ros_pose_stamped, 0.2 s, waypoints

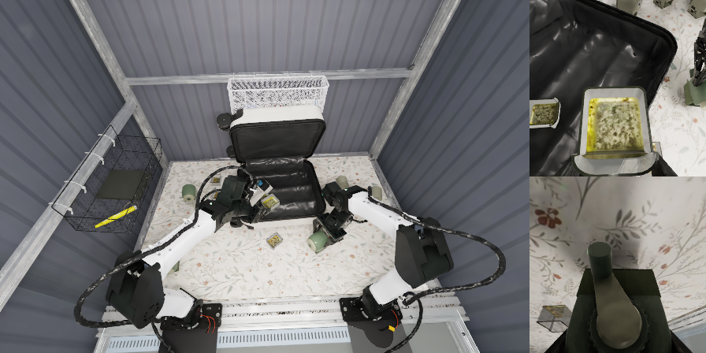R 226 -166 81, -16 32 -93, -88 -47 -1, 63. L 312 48 191, 41 -66 -63, -83 -55 4, 54. Camera -124 49 873, 65 -1 -76, -4 -100 -2
right_pose: {position: {x: 0.2260, y: -0.1663, z: 0.0808}, orientation: {x: -0.843, y: 0.507, z: 0.153, w: 0.098}}
right_gripper: {position: 0.0625}
left_pose: {position: {x: 0.3117, y: 0.0479, z: 0.1906}, orientation: {x: 0.799, y: -0.420, z: 0.370, w: 0.219}}
left_gripper: {position: 0.0538}

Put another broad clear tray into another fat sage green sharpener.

right_pose: {position: {x: 0.2270, y: -0.1681, z: 0.0813}, orientation: {x: -0.842, y: 0.508, z: 0.151, w: 0.098}}
right_gripper: {position: 0.0515}
left_pose: {position: {x: 0.2585, y: 0.0671, z: 0.1786}, orientation: {x: 0.802, y: -0.432, z: 0.349, w: 0.222}}
left_gripper: {position: 0.0434}
